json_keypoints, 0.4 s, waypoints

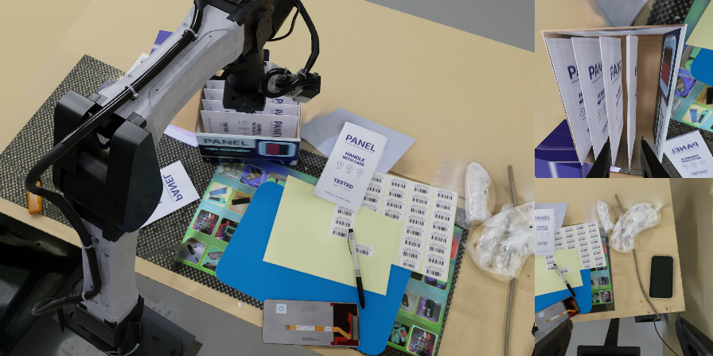R 274 -271 307, 47 1 -88, 2 -100 0, 92. L 423 234 131, 12 5 -99, -90 -42 -13, 24. Camera 69 -6 780, 35 20 -92, 50 -87 0
{"right": {"points": [216.5, -271.8, 412.4, 272.7, -215.0, 306.8, 274.4, -326.8, 306.8]}, "left": {"points": [407.8, 227.8, 250.2, 403.0, 224.4, 128.3, 442.1, 243.0, 134.1]}}

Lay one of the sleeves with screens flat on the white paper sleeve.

{"right": {"points": [216.5, -271.8, 412.5, 272.7, -215.0, 306.9, 274.4, -326.8, 306.9]}, "left": {"points": [420.4, 229.9, 205.1, 402.1, 222.6, 84.9, 440.3, 240.6, 85.4]}}
